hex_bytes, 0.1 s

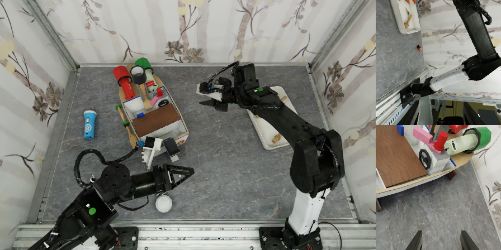R 58 701 467, -77 55 31, 12 -36 93, 43. L -4 590 151, 94 18 28, 21 -97 -10, 54. Camera 858, 0 89 45, 100 0 0

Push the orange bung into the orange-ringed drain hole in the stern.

7C37E07A17F97C2827910800800800800800800771
